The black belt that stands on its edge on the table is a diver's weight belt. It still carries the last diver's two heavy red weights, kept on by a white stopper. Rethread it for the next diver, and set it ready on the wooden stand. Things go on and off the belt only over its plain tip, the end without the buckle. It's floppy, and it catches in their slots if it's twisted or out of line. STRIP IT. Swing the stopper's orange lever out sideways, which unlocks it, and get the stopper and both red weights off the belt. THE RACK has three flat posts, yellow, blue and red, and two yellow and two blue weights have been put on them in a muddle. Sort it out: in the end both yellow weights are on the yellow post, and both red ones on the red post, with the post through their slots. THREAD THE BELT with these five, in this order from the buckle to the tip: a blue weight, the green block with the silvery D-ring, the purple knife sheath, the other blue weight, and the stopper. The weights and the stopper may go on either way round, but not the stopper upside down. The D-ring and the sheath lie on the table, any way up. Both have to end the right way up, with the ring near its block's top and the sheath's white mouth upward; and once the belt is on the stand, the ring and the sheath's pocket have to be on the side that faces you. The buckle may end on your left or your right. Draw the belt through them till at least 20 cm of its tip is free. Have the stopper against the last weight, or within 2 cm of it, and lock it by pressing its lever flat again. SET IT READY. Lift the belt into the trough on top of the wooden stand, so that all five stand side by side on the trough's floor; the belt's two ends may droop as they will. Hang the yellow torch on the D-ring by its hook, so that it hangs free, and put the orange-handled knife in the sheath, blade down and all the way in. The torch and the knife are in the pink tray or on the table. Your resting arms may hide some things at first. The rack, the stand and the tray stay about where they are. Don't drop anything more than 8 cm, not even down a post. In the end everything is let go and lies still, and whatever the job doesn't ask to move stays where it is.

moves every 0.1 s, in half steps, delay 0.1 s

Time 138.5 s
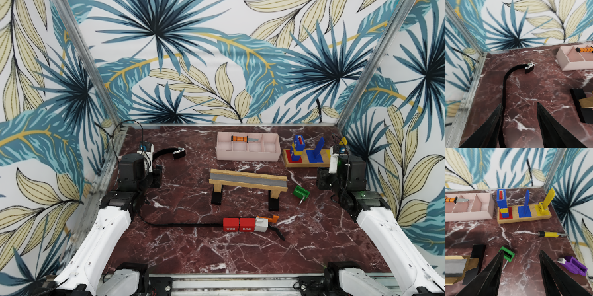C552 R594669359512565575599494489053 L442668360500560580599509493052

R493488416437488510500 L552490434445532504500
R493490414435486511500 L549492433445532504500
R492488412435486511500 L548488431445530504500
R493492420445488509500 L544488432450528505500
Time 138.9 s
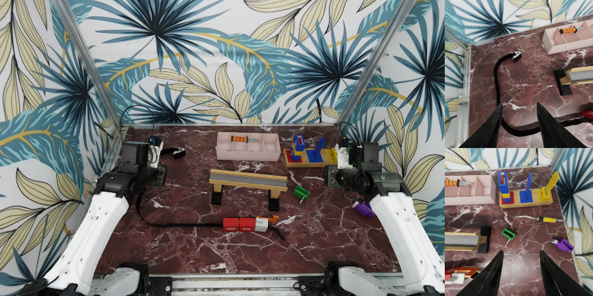C552 R594664351506581558600497493053 L449664355509575566597508478052

R492498432457490506500 L536490438458524503500
R492504442467490506500 L526496445464520503500
R493502455474492505500 L518496453470516502500
R497496469482494504500 L514496463478512501500
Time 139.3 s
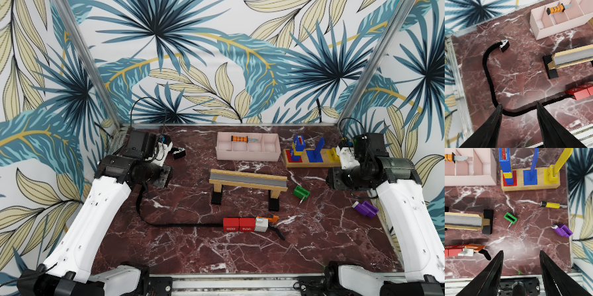C552 R593662343501591541600500498053 L455662348514587548594504466052

R497496479488496503500 L515492469483510501500
R497498484492498501500 L514490472485510500500
R499498487 L516486478485512500500
R499496492 L516484478485510500500
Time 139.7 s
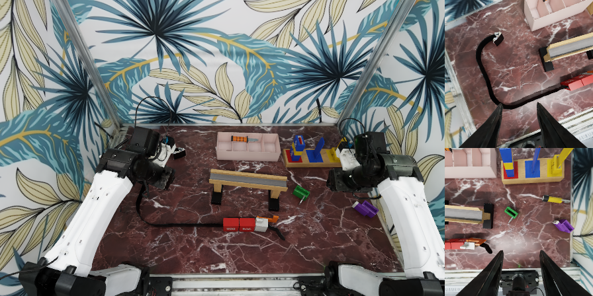C552 R593662341500593537600500499053 L457661346514590541593502462052

R499496494 L514486478487510499500
R500496496 L511490480491508500500
R500498496 L505494482493506499500
L504494485496504500500
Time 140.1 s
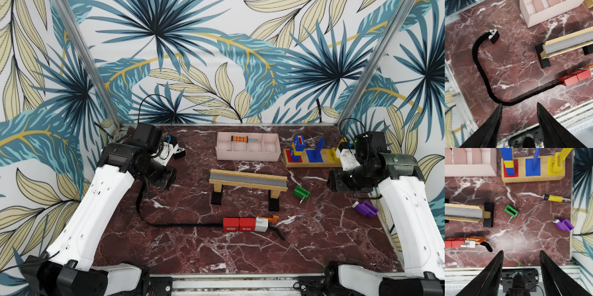C552 R593662341500593536600501499053 L458660345515592537592501460052

L506492489
L505492491
L504492494
L503496497
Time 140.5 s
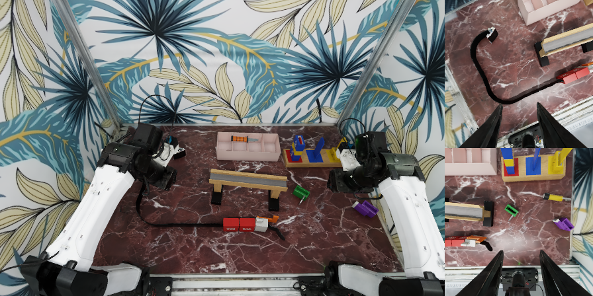C552 R593662340500593535600501499053 L458660343515592536591501459052

hold
hold
hold
hold
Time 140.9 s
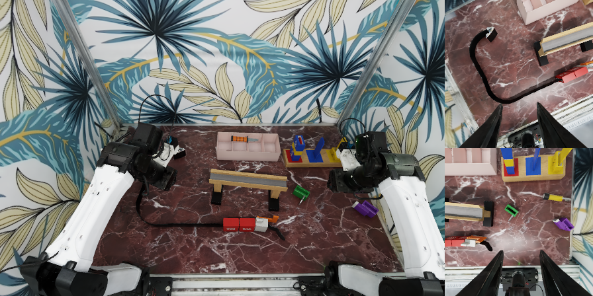C552 R593662340500593536600501499053 L458660343516592535591500459052

hold
R497510523513500501500
R493518543524500500500
R490532568537500499500
R487534584546500500500
R489518575542500501500
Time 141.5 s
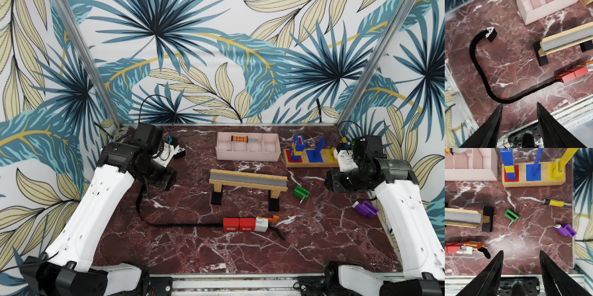C552 R592668346499590544600500501053 L458660343516592535591500459052

R490510585548502501500
R489508594555504502500
R488506577546504501500
R490506581549504502500
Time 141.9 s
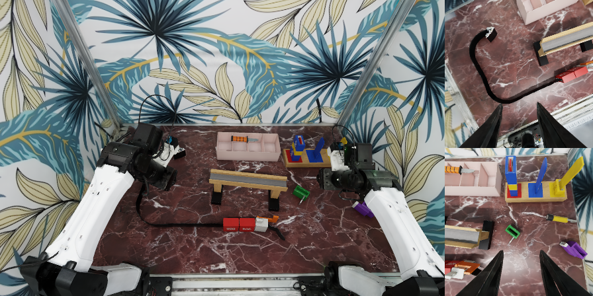C552 R590674356498581559600501502053 L458660343516592535591500459052

R488500593555504502500
R489510599559504500500
R488510601559504500500
R491502603562506501500
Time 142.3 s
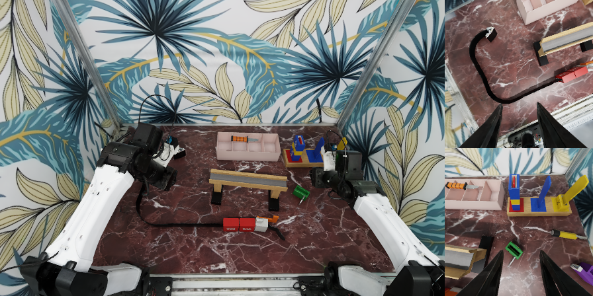C552 R588679365498570572600501503053 L458660343516592535591500459052

R490492601563506503500
R489486594563506503500
R489482590563504503500
R490478585563504503500
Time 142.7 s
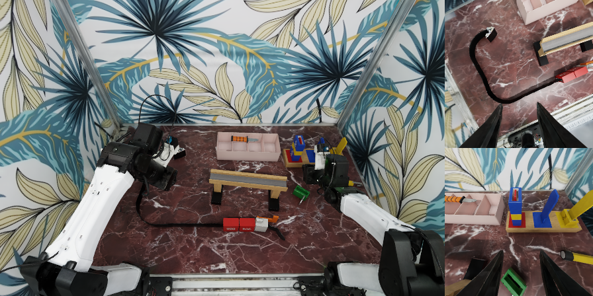C552 R587686378498554584600500502053 L458660343516592535591500459052

R491476578561504504500
R492464556552504503500
R492460547548504505500
R494460540545504504500
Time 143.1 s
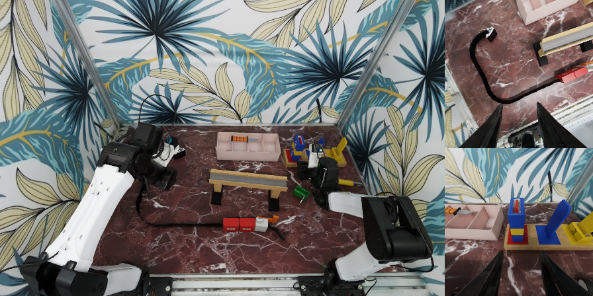C552 R586689389498536593600499502053 L459660343516592535591500459052

R493474538539504505500
R493482529534504503500
R495470519528502503500
R496464517528502503500
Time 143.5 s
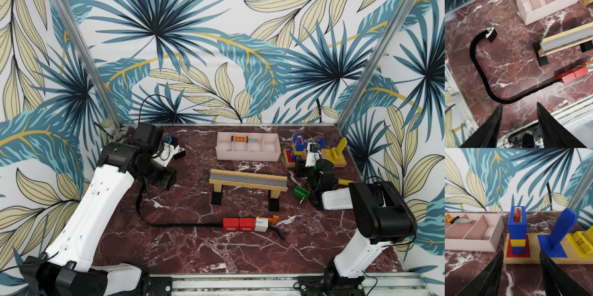C552 R585691394498527596600499502053 L459659343516592535591500459052

R496466517526502504500
R495478519523502503500
R495484519523502503500
R494480520523502503500
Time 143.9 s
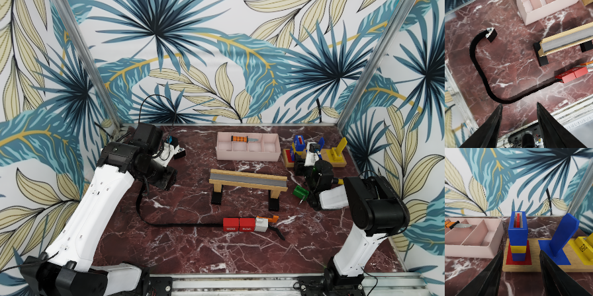C552 R585691396498521598600499502053 L459659343516592535591500459052

R494476516521502504500
R495472509519502503500
R495470504516502502500
R496476502512502503500
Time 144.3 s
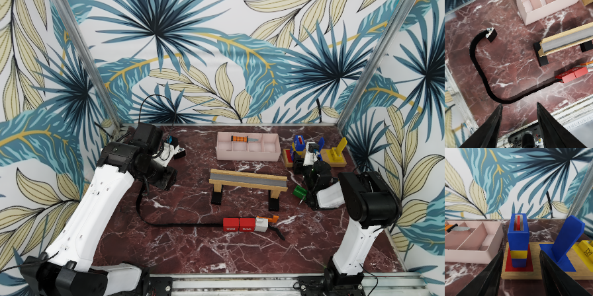C552 R585690398498515599600500502053 L459659343516592535591500459052

R496482500510502502500
R496484500510502502500
R497488499507502501500
R500494500
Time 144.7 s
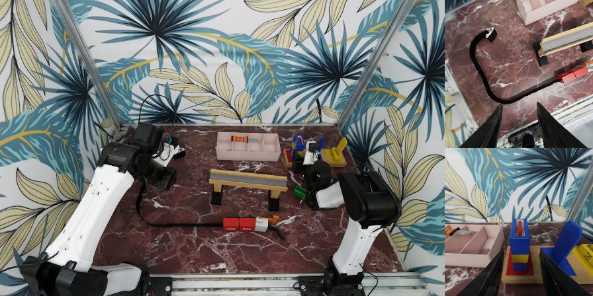C552 R584688399498512599600500502053 L459659343516592535591500459052

hold
hold
R499504498
R499506498
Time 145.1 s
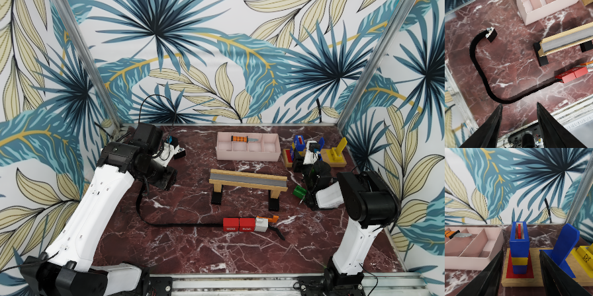C552 R584687399499510600600500501053 L459659343516592535591500459052

R499506498
R499504498
R499504498
R501504497
R501504497
R497504523501500502500
R494504546503498501500
R496502565
R496496570
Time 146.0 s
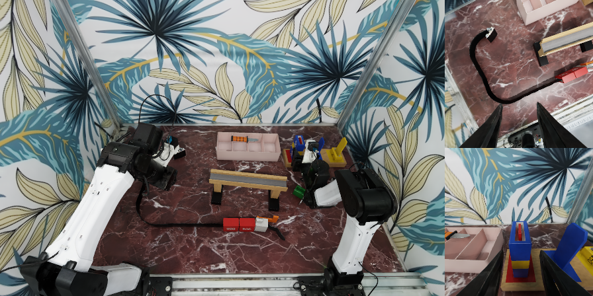C552 R584689404499509600600501501053 L459659343516592536591500459052

R498496545
R499500522
R501506506
R500504504
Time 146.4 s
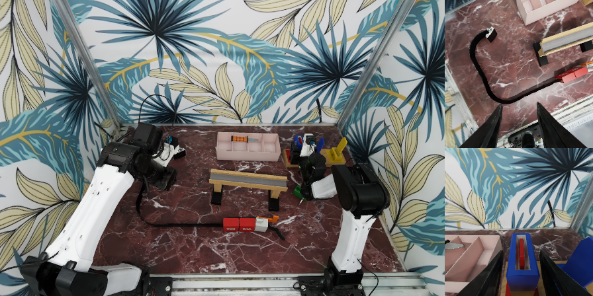C552 R583688409499508600600501501053 L459659343516592536591500459052

R501502506
R501502506
R500500504498498501460
R499500503500498500460
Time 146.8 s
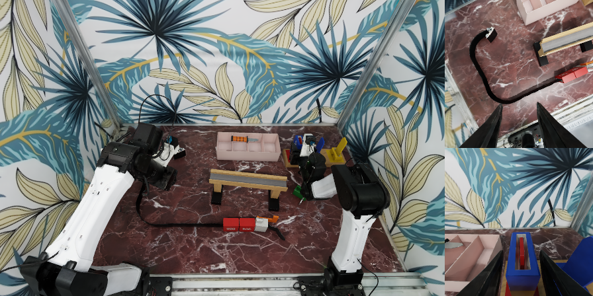C552 R583688409499509600600501501034 L459659343516592536591500459052

R499500503500498500467
R498500501500498500472
R498500501500498500472
R498500501500498500472
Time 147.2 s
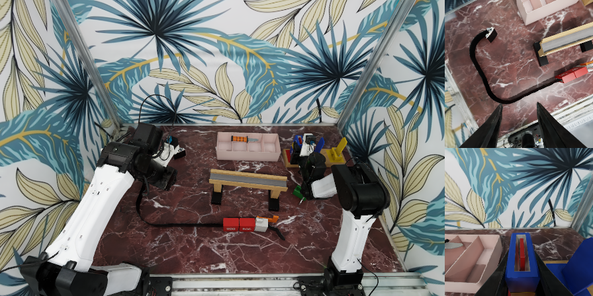C552 R583688409499509600600501501030 L459659343516592536591500459052

R499474503509498500490
R498448505518500501490
R498422505525500502490
R499396507531500502490
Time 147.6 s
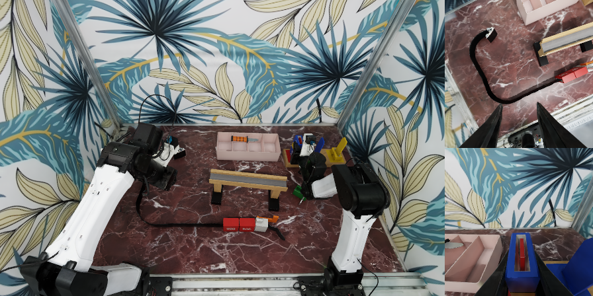C552 R583688410498509600600501502030 L459659343516592536591500459052

R501372506531500502490
R500348504531500502490
R501350502531502502490
R501354502536502502490
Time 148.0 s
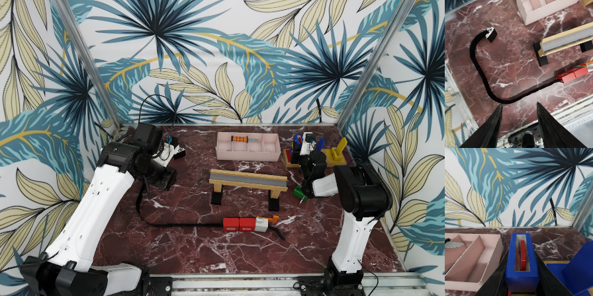C552 R583686410498513599600501502030 L459659343516592536591500459052

R501344502538502503490
R503336501537502504490
R503336501538502503490
R501340502543502503490
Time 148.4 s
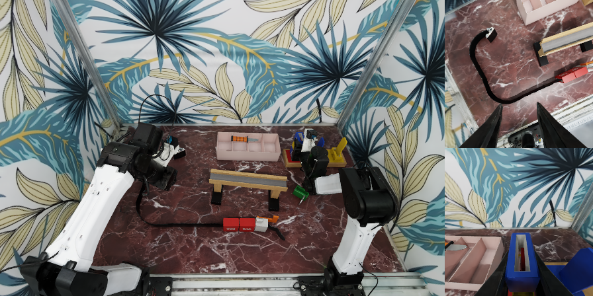C552 R583682410497514599600501502030 L459659343516592536591500459052

R500358500543502503490
R502376499538502503490
R504378498538502503490
R504376498538502503490
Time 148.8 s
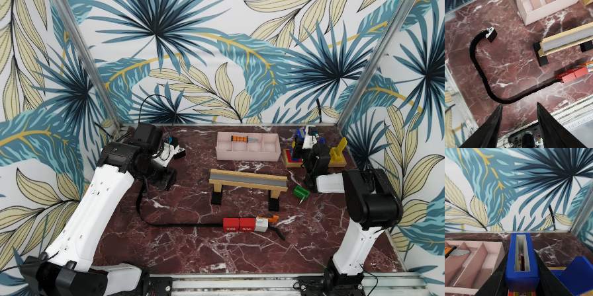C552 R583679410497512599600501503030 L459659343516592536591500459052

R502382499538502503490
R502396499534502503490
R502422499527502501490
R504456498518502501490
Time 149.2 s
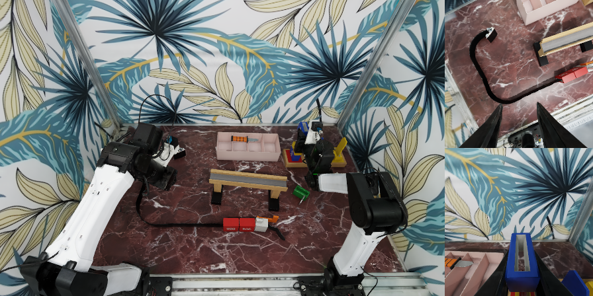C552 R583668411497502600600501503030 L459659343516592536591500459052

R502480499511502500490
R502494499
hold
R502508499
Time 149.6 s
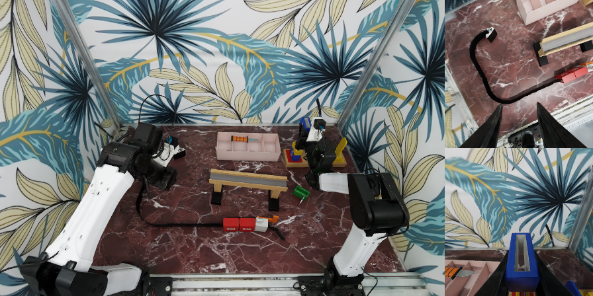C552 R583663410498495600600502502030 L459659343516592536591500459052

R503512501
R500514500
R500516500
R500516500
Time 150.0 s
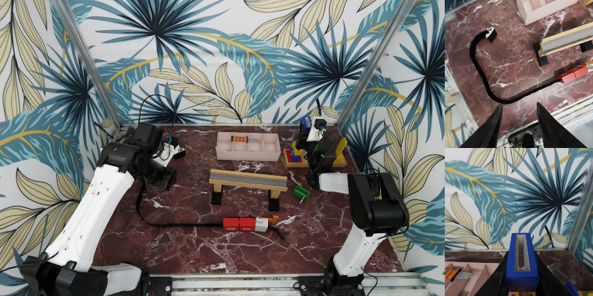C552 R583662410498494600600502502030 L459659343516592536591500459052

R500514500
R500514500
R500514500
R500482500
R500450500
R498406501
R500354500
R488328483501496497490
R476336465495492493490
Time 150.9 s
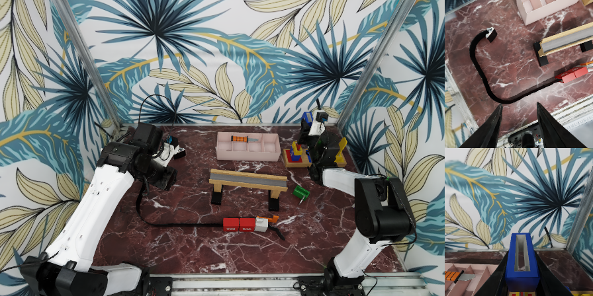C552 R584648411498496600600502502030 L459659343516592536591500459052

R457412442479488487490
R442486434464484483490
R442540438457484482490
R444566437454484479490
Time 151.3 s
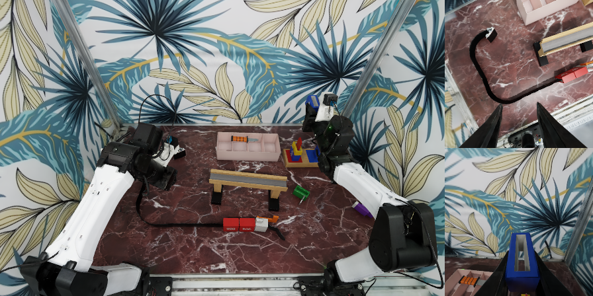C552 R577632403493497600600498507030 L459659343516592536591500459052

R446568432455486478490
R451558428461486480490
R451546423462486479490
R454540420465486480490
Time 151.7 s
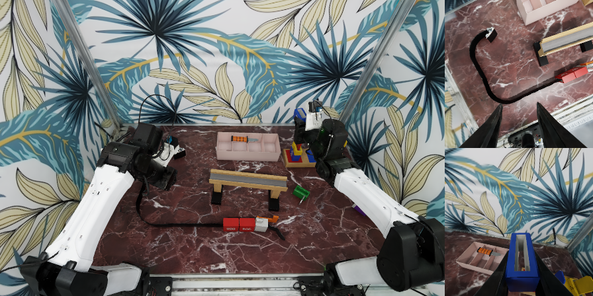C552 R567640395485517597598491517030 L459659343516592536591500459052

R457540423465488480490
R456540421465488480490
R456542421464488479490
R462534425467488480490
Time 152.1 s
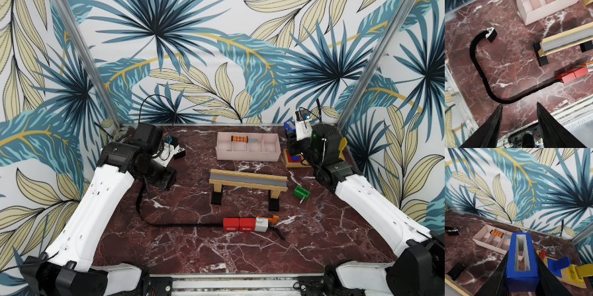C552 R557647383478535591595486528030 L459659343516592536591500459052

R462524425469488479490
R463514422471490480490
R467510425474490481490
R467512420472490482490
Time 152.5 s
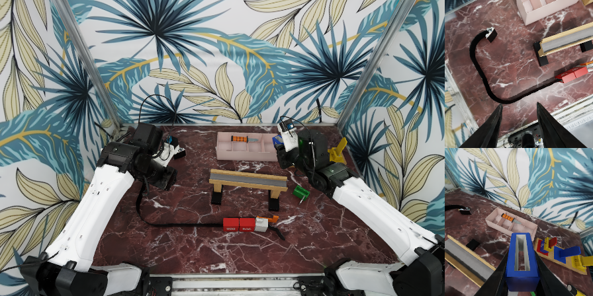C552 R548652372475550582590481539030 L459659343516592536591500459052

R470518422470492481490
R472520423470492481490
R472526423468492481490
R472534423464494479490
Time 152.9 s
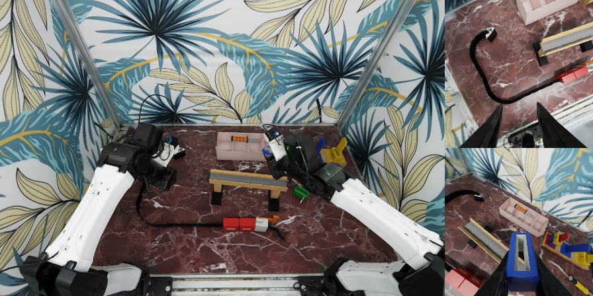C552 R539653362471561574584480549030 L459659343516592536591500459052

R474542426464496477490
R472546423463494475490
R476546421463494475490
R481542423465496474490
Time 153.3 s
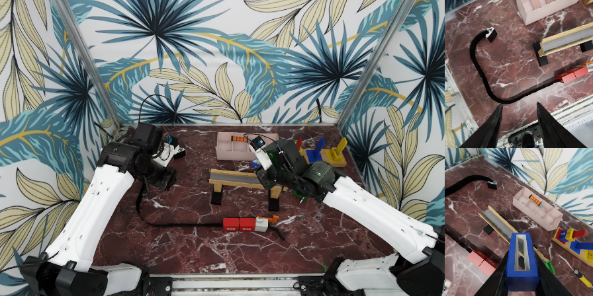C552 R531657353471571564579481558030 L459659343516592536591500459052

R483540422464496472490
R484542420463496470490
R487542421465496470490
R490544417465494470490
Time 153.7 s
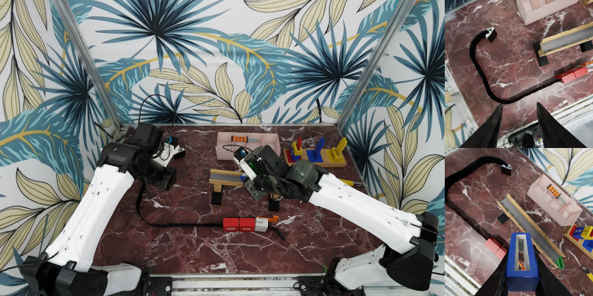C552 R522661343472581551573483566030 L459659343516592536591500459052

R491544414464494468490
R494542417464494468490
R491542414461492467490
R494542411461490465490
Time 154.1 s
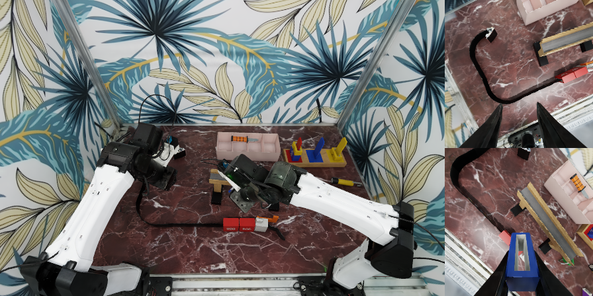C552 R513666333476589539567486573030 L459659343516592536591500459052

R498542411461490465490
R501542408460490463490
R503542407459490461490
R506538410462490462490
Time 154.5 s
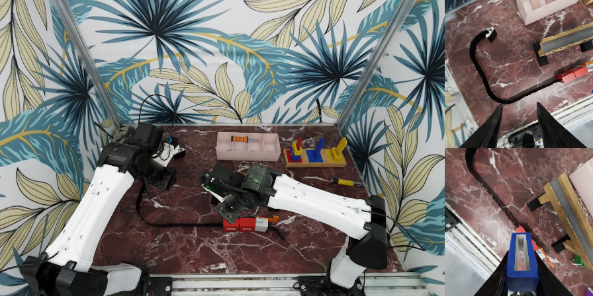C552 R503670323479595525561492579030 L459659343516592536591500459052

R510544408463490460490
R514548407462490458490
R517548409461490456490
R530566424466492458490
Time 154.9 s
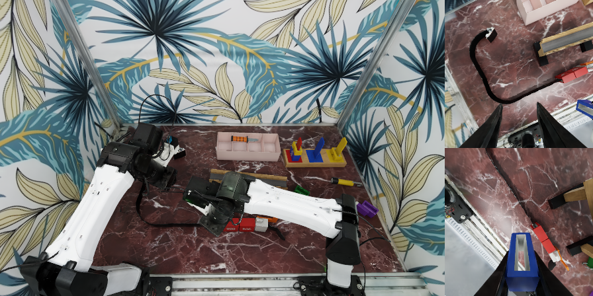C552 R494676313484598512554499584030 L459659343516592536591500459052

R545580439471496458490
R554590450475498458490
R557598460480500461490
R557600466484500463490
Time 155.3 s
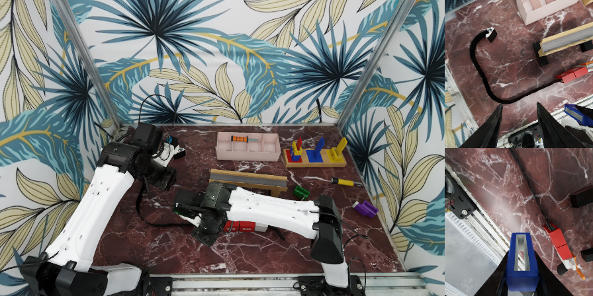C552 R491688308492600502551502586030 L459659343516592536591500459052

R559588470485500465490
R556572473486500469490
R555552476487500471490
R559544474487500471490
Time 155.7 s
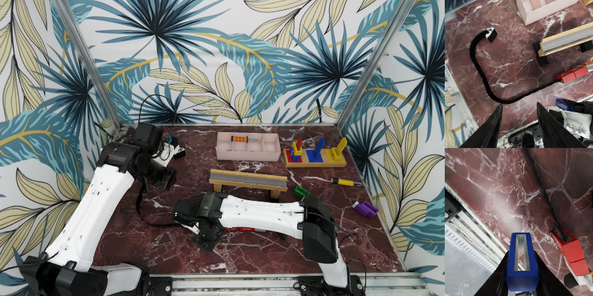C552 R490699307494600501551502586030 L459659343516592536591500459052

R563542474488500468490
R567542473487500466490
R569542474487500464490
R571540473487500464490
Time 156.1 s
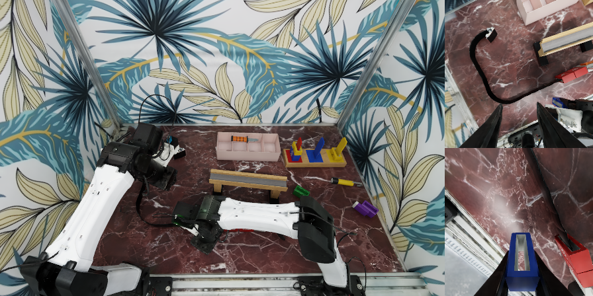C552 R489702307493600501551502586030 L459659343516592536591500459052

R571538473487500464490
R573536472487500464490
R573536472487500464490
R573530472487500464490
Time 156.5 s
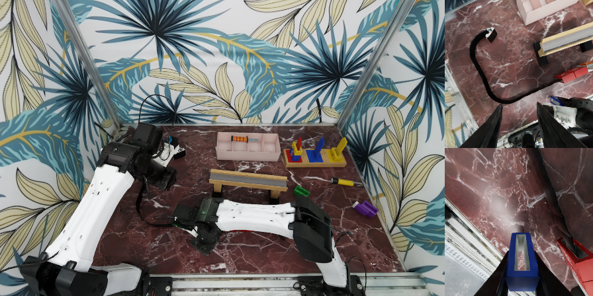C552 R489705307494600501551502586030 L459659343516592536591500459052

R573524472487500464490
R573520472487500466490
R575518471487500466490
R576518473487500466490
